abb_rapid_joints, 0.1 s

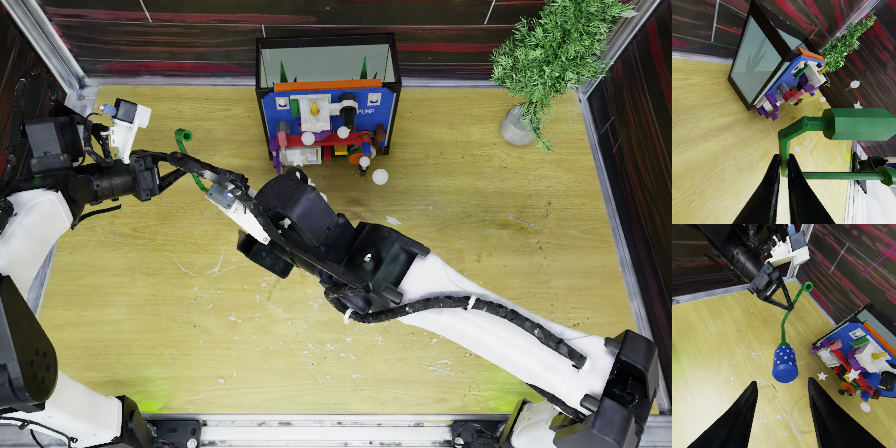R joints 57 97 89 -29 8 -12, 283 97 268, 55 58 -60, 82 -52 25, 53. L joints 11 99 67 -20 61 7, 415 236 187, 46 -80 -38, -53 -59 60, 7. Camera 4 -5 857, 42 -1 -91, 0 -100 1
T_ROB_R: MoveAbsJ [57.4,96.6,89.0,-29.0,8.2,-11.7], vmax, fine, tool0;
T_ROB_R: g_MoveTo 52.5;
T_ROB_L: MoveAbsJ [10.5,98.8,66.7,-20.0,61.2,7.4], vmax, fine, tool0;
T_ROB_L: g_MoveTo 7.0;

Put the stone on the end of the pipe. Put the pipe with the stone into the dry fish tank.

T_ROB_R: MoveAbsJ [57.5,94.7,88.7,-30.5,8.3,-11.2], vmax, fine, tool0;
T_ROB_R: g_MoveTo 53.1;
T_ROB_L: g_MoveTo 0.0;
